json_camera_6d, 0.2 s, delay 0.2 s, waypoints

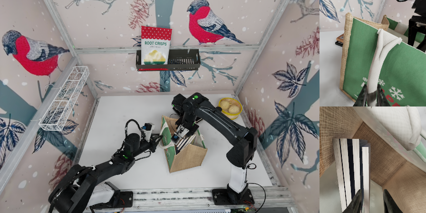R 126 152 779, -9 72 69, -78 -48 41, 31. L 0 163 816, 76 -31 57, 65 33 -69, 14. Camera 899, -2 -64 -77
{"right": {"position": [0.126, 0.152, 0.779], "rotation": [-0.623, 0.497, -0.604, -0.778, -0.480, 0.406], "gripper": 0.031}, "left": {"position": [0.000, 0.163, 0.816], "rotation": [-0.029, -0.890, -0.455, 0.648, 0.330, -0.687], "gripper": 0.014}}

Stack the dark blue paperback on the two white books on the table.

{"right": {"position": [0.132, 0.157, 0.782], "rotation": [-0.620, 0.506, -0.599, -0.780, -0.481, 0.401], "gripper": 0.030}, "left": {"position": [0.000, 0.163, 0.815], "rotation": [-0.028, -0.889, -0.458, 0.641, 0.335, -0.690], "gripper": 0.009}}
